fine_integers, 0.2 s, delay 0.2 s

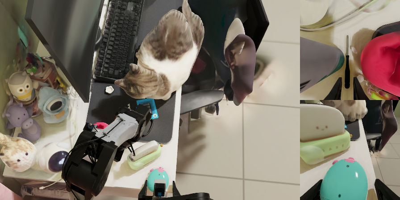R 161 -36 18, 94 -14 -32, -15 -99 1, 85. L 294 136 17, 5 53 -84, 90 -39 -19, 21. Camera -115 27 1219, 43 -5 -90, -11 -99 0
16092,-3624,1762,24700,-1744,17815,8475,29432,13563,1688,-22516,-13998,-4620,2064

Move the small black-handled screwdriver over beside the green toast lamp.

15916,-3190,1551,24769,-1802,17795,7956,29534,13790,1603,-22474,-13919,-4538,1580
